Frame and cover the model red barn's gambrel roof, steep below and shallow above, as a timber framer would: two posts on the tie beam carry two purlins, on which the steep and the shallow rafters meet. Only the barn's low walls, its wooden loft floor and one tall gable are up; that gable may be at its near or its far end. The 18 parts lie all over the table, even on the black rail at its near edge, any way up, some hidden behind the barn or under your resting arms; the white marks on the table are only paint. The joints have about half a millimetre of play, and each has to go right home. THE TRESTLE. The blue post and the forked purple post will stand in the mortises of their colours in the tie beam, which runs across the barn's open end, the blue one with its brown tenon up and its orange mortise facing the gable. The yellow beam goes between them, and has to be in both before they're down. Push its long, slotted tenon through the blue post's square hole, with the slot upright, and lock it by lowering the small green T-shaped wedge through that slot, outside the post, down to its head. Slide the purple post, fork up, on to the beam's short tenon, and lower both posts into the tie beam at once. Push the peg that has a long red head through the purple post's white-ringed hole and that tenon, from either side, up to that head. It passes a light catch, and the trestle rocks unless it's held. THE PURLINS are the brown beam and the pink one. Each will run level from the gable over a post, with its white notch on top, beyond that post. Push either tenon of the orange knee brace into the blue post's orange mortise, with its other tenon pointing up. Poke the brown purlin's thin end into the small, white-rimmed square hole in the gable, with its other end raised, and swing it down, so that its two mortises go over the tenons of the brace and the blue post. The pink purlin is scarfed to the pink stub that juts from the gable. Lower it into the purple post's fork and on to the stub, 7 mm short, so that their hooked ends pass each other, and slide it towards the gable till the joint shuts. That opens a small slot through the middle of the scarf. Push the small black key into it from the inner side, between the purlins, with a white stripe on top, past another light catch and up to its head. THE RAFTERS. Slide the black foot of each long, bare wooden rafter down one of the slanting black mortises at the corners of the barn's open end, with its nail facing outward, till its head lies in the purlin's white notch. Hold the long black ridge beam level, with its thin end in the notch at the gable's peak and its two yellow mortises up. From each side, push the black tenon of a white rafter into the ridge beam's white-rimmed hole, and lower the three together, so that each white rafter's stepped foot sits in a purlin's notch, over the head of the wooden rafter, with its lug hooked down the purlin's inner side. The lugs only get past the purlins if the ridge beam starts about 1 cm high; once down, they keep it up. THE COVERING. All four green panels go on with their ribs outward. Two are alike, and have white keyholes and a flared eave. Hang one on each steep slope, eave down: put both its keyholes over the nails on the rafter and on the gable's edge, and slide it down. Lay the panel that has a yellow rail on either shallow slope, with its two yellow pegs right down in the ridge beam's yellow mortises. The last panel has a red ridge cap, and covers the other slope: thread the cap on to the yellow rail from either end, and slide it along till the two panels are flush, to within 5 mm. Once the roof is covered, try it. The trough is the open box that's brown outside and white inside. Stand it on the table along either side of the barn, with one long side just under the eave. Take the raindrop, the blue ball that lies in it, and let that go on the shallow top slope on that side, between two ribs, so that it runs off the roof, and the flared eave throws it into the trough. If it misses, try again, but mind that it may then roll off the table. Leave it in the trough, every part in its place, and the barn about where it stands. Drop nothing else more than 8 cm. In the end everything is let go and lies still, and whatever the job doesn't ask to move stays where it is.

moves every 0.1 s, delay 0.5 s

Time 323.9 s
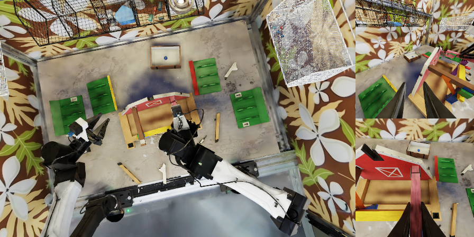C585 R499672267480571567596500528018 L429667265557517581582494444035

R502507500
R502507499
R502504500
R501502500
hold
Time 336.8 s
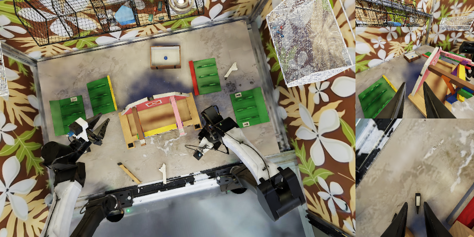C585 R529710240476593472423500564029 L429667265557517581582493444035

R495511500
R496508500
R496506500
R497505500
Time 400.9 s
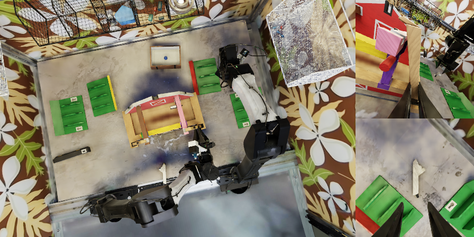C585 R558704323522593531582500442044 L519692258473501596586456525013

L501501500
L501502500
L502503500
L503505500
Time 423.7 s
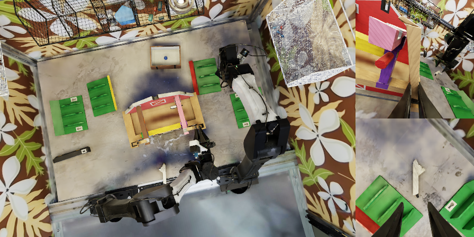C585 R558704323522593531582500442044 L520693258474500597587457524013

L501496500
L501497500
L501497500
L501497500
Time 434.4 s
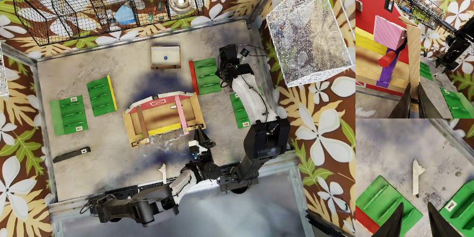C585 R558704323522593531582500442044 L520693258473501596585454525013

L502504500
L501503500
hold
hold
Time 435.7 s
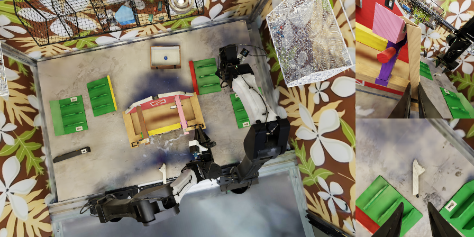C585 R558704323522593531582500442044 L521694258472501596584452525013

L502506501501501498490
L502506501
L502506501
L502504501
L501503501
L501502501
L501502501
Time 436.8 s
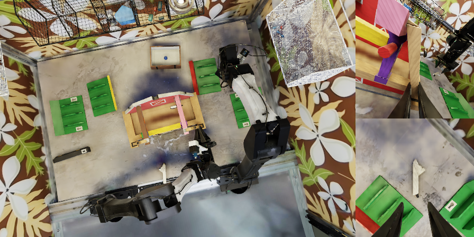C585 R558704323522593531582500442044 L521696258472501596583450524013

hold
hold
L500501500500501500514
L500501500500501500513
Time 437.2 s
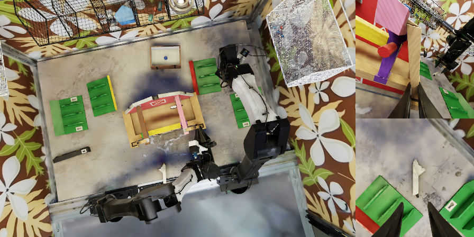C585 R558704323522593531582500442044 L521696258473501596583450524013

L500501500500501500510
L497499499
L496497499
L496497499
L496496499500497499500
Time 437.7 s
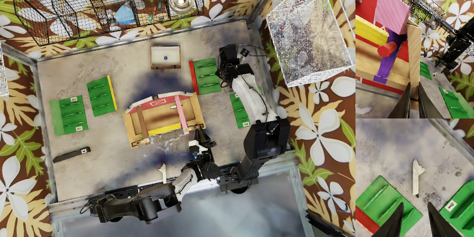C585 R558704323522593531582500442044 L522696258474501597583450523019

L497496499
L498496500
L498496500
L500495500
L500495500
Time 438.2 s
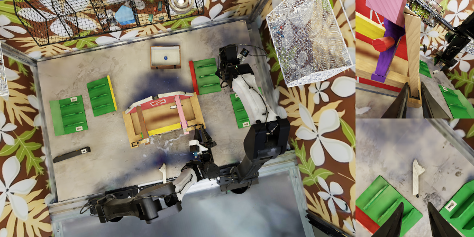C585 R558704323522593531582500442044 L522697258476501597584451522025

L501495500
L501495500
L501494501
L501494501
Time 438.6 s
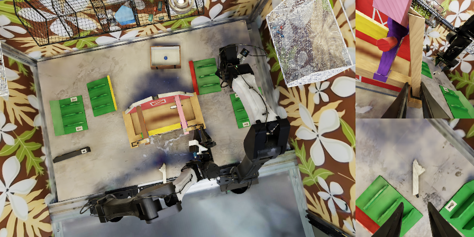C585 R558704323522593531582500442044 L522698258474501597584450523025

L501494501
L502494500
L501495500
L501497500
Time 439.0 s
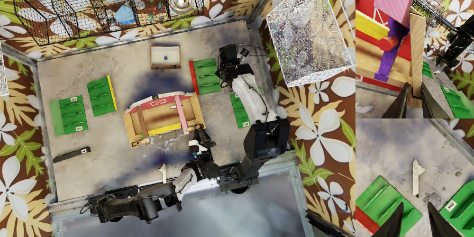C585 R558704323522593531582500442044 L521698258474501596584451524025

hold
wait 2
R502508502
R503517503
R503517503
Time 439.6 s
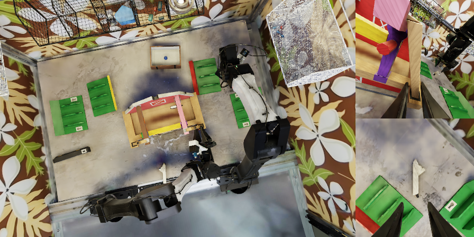C585 R558704323522593531582500442044 L522697258474501596584450523025

R504524502
R506527502
R506530502
R505527500497499500500
R504525500497499500500
R503522501
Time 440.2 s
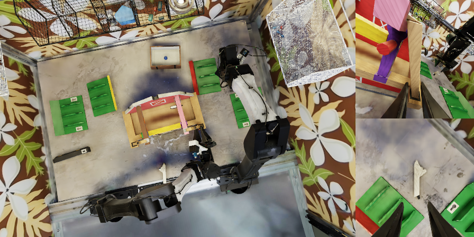C585 R558704324522592533582501442044 L522697258474501596584450523025

R503523501
R504525500497499500500
R504525500497499500500
R504525500497499500500
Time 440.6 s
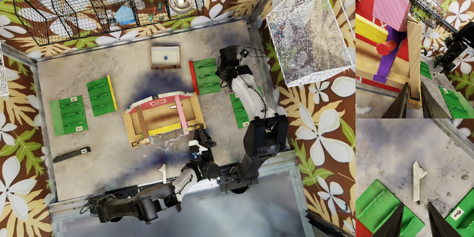C585 R559708325522592533581501442044 L522696258474501596583450523025

R503522499496499500500
R502520498496499500500
R501517497497500500500
R501515497497500501500
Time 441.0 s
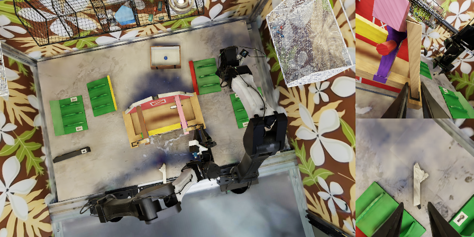C585 R560710326522592534581502442044 L522696258474501596583450523025

R501514497
R501514497497500501500
R501514497
R501510497
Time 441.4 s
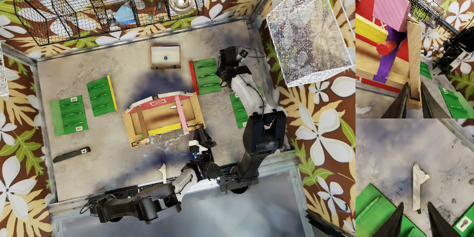C585 R560712326522592533582501442044 L522696258474501596583450523025

R500505498
hold
hold
hold
hold
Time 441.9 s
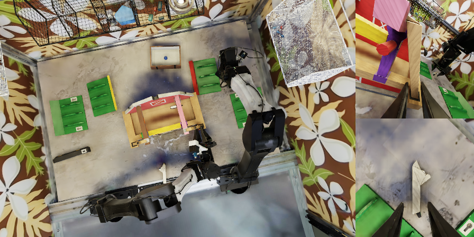C585 R561715326522592531581500442044 L522696258474501596583450523025

R500499500500499499460
R500499500500499499460
R500499500500500499478
R500500500500500500487
R500499500500500500487
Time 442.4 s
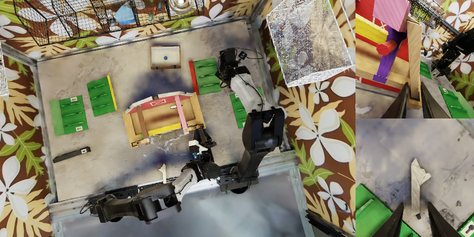C585 R561716326521593531581500442044 L522696258474501596583450523025

R500500500500500500487
hold
hold
hold
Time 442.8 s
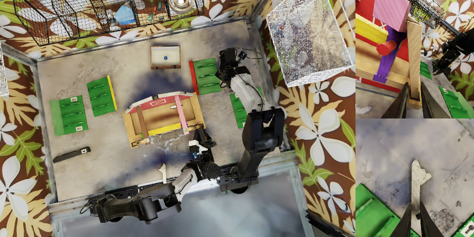C585 R561716326521593531582500442014 L522696258474501596583450523025

hold
L503500490500500500513
L505500480500500500513
L507500476500500500508
L507500475
L501500481498500503500
L495499487497501506500
L489496490495503511500
L485490491493506515500
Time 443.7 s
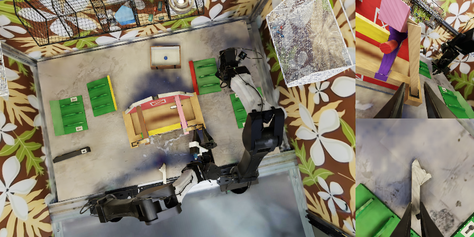C585 R561716326521593531582500442014 L523696256474501597583449523037

R500491500 L484484490491509517500
R500482500 L484486488490511520500
R498469494500496501490 L483493487489512523500
R495455489500492503490 L484499487489513524500
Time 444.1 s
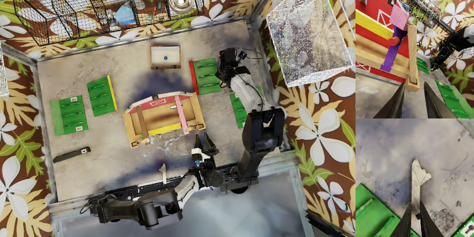C585 R561716326522593531582500442014 L524697250475501597584451522038

R494453490501492504490 L488503490491510520500
R491447487502489506490 L489500491492510520500
R489450481500485507490 L488497490492511520500
R489458477499484507490 L487497490492510519500
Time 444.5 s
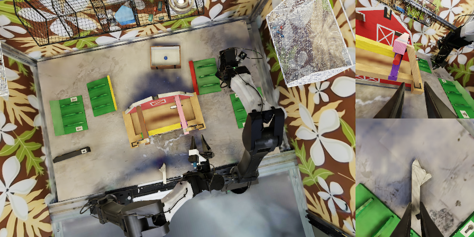C585 R561716325522593530582499443014 L519689248482505598592464519038

R487458473498483508490 L487493490493511518500
R485458471498482509490 L487494491493511519500
R485461473498483508490 L486498491493510519500
R483460470498482509490 L486497491493511520500
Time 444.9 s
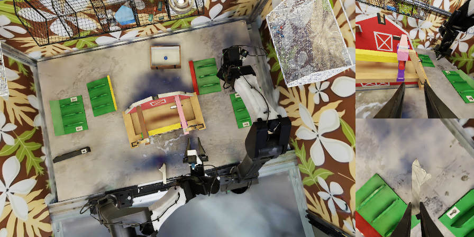C585 R559706322516594531587502450014 L515688245490511599598482512038

R482459468498480509490 L485497491493512520500
R483463470498482509490 L484498491493511519500
R481462468498481509490 L485497491493512519500
R479462467498481509490 L485498491493512519500
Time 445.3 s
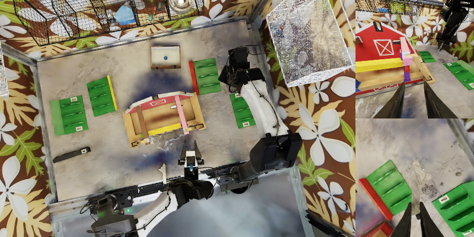C585 R556695316505595531593507464014 L511684243498517599600496503038

R479463469499482509490 L484501492494511519500
R476459469500481510490 L483501493494512519500
R474456468500480511490 L482501493494513520500
R474458471501481510490 L483502493494512518500
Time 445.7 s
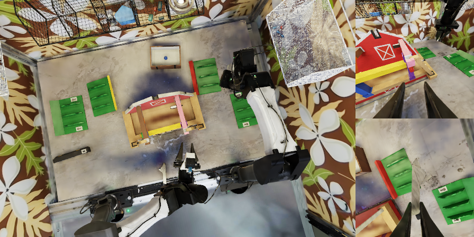C585 R552686309493596528597513480014 L508681240506523597599509492038

R470459467501480510490 L484500493494513518500
R468461464500480511490 L484501492494514518500
R470464465500481511490 L484503493494513518500
R469464464501481511490 L484503492495514518500
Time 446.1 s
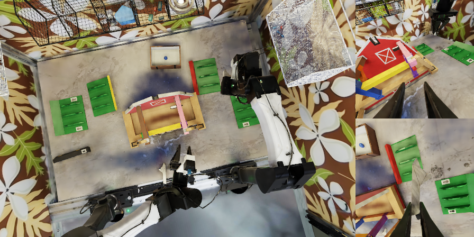C585 R548680300483596522598518495014 L505678238513529595595522480038

R468464462501481511490 L484503492495515518500
R468465463501482511490 L485504492495514517500
R466466462500481512490 L485503492495515516500
R466467461500481512490 L486503492495516516500
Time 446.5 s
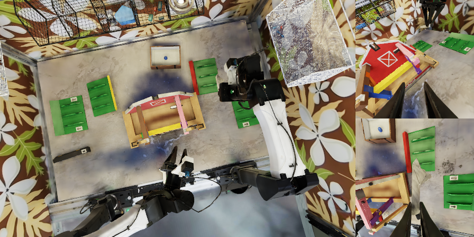C585 R541673292473595516596525512014 L501674236520536591589532467038

R467469462500482512490 L486504492495516516500
R466470460500482512490 L486503492496516515500
R465469459500482513490 L487503491496517515500
R465470459500482513490 L488502491496517514500
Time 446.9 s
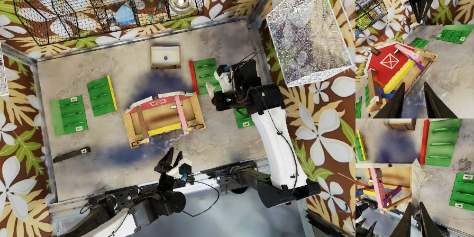C585 R533667283465593508591532527014 L497671234527542587579541455038

R464471459500482513490 L489501491496518513500
R464472459500483513490 L491499492496518511500
R464472458499483513490 L492496492497519510500
R464473458499483513490 L494492492498519509500
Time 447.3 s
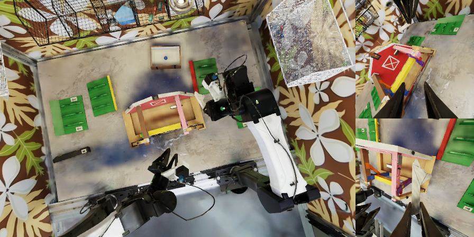C585 R524663274458591499582539541014 L493669233533549581567548443038

R465473458499484513490 L495490492498520508500
R465473458499484513490 L495490492498520507500
R465473459499484514490 L494490492499523507500
R464472460499484514490 L493490491499526507500
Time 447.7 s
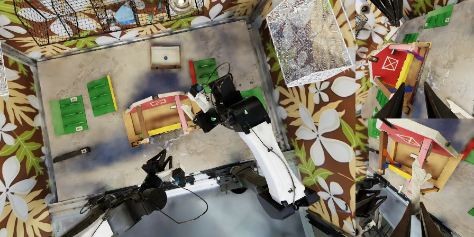C585 R514660263452587489571546554014 L489668231539556573552552432038

R473474472499489513490 L497491491499522505500
R483476483500494511490 L498490490500524504500
R491481492499498508490 L498490489500527503500
R494483494500499507490 L495489491501529502500
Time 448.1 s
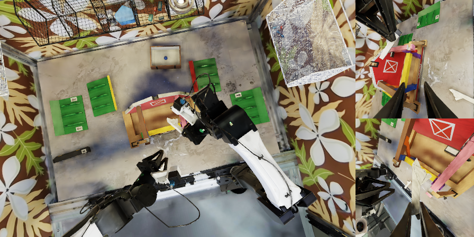C585 R504658251450584478557551564014 L486666231546561565537554424038

R495483495500500506490 L496486490502531500500
R496483495499500506490 L499486488504533498500
R497485495500500506490 L500487487504534497500
R498488496500500504490 L502489488505534495500
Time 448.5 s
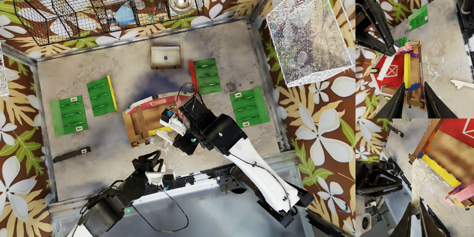C585 R497656244448580471547555569014 L483663230553564555519554418038

R500493497 L503490489505534493500
R500497498 L504491490506533491500
L504490490507533489500
L505488491509531486500
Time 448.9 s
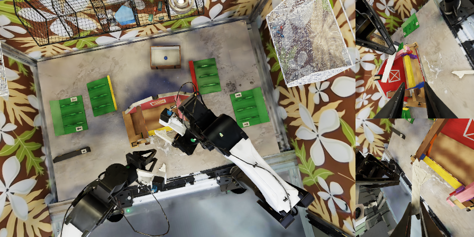C585 R496654244446579471545557569014 L478660231564564543499556417038

L505487492510530484500
L505487493511527482500
L505486494512526481500
L506483503511521482500
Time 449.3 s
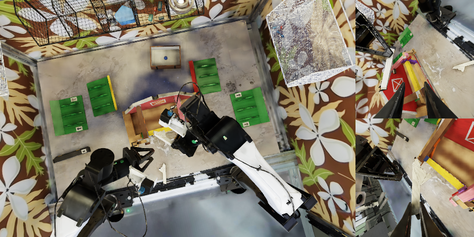C585 R495651243443577471543558569014 L477657232576559528480561423038

L507481511509516484500
L507481514507512487500
L507485512504509491500
L506488510502506493500
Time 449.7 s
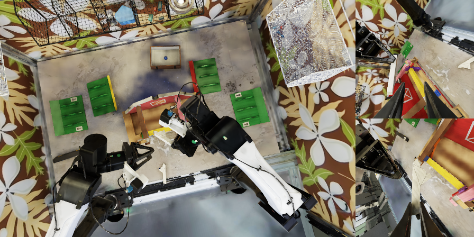C585 R495651243443577471543558569014 L476656233587548513471571436038

L506492508500505495500
R501502500 L505495506498504496500
L504496506498503496500
L504497505497503497500
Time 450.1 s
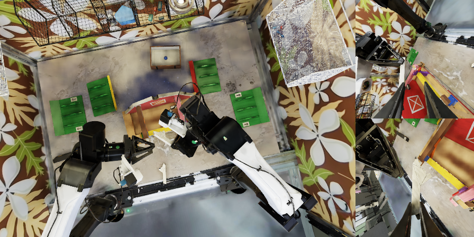C585 R495651243443577471543558569014 L477653238593537506471579447038

L504497505497503497500
L504496506497503497500
L503498501496502497500
L502500498495502497500
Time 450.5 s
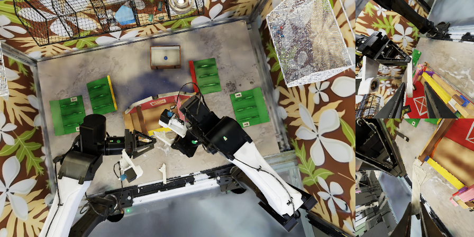C585 R495651242443577471543558569014 L479650242594535504472582450038

L502500496495502497500
L502500496495502497500
L502500496495502497500
L502500496495502497500
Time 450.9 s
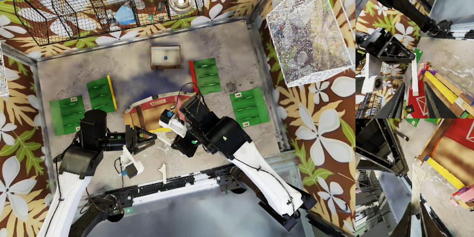C585 R496652242443577471543558569014 L480649245594535504472582451038

L502500496496502498500
L501501497497501498500
L501502498
L500502499
L500503499
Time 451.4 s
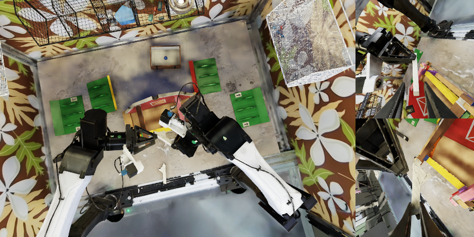C585 R496652243443577471544558569014 L480649245594534504472582451038

L500503499
L500503500
hold
hold
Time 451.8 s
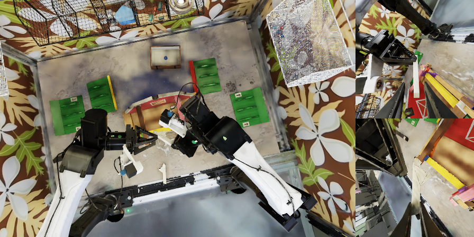C585 R496652243443577471544558569014 L480649245595532502473582449038

hold
L505503500
L510505500500501500500
L514506501500501499500
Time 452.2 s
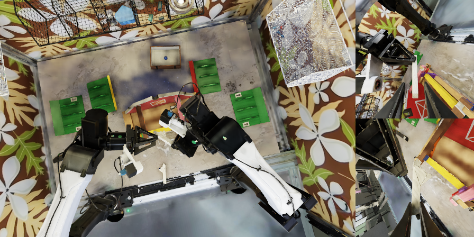C585 R496652243443577471544558569014 L480649245595532502473581448038

L516505502
L512505504
L510504505
L509504506
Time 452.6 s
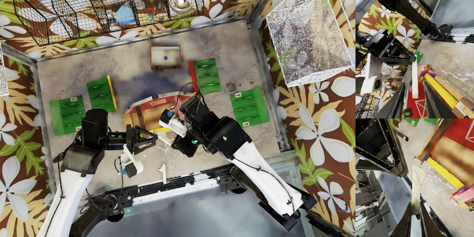C585 R496652243443577471544558569014 L481650245595532502474581448038

L510505505
L510506505
L509506505
L508506506
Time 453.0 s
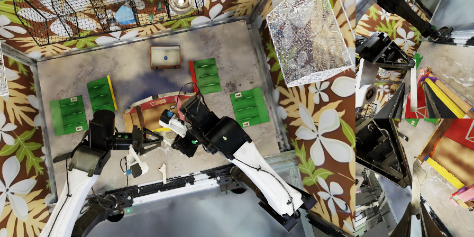C585 R496652243443577471544558569014 L485651244595530499474582448038

L506505506
L504504506
L502503505
L501503505
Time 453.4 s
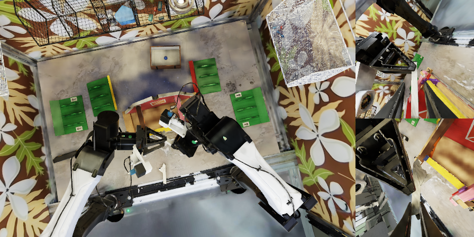C585 R496652243443577471544558569014 L488652244596529499474582448038

L501503504
L501504504
L501503503
L500502502
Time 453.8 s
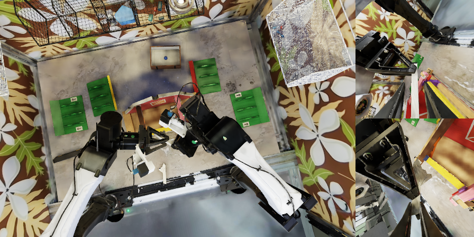C585 R496652243443577471544558569014 L489652244596529499474582448038

hold
hold
hold
hold
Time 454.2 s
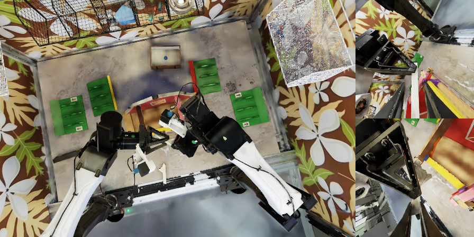C585 R496652243443577471544558569014 L489653245595530500474582448038

L500500500500500499462
L500500500500500499462
L500500500500500499484
L500499500499500500489
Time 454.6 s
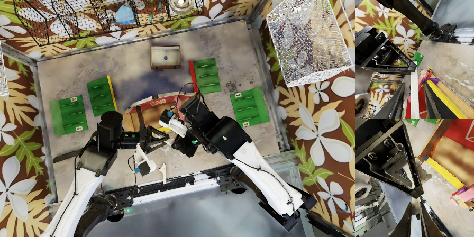C585 R496652243443577471544558569014 L490653245595531501474582449038

L500499500499500500489
L500499499499500500489
hold
hold
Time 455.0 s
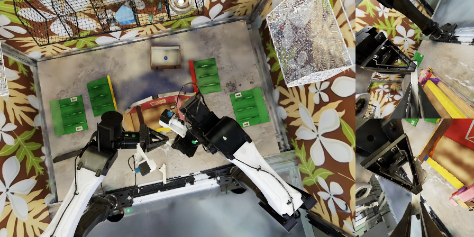C585 R496652243444577471544558569014 L490653245595531501474582449011

hold
hold
R500499500500500501514
R500499500500500501513
R500499500500500500510
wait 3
L500498501
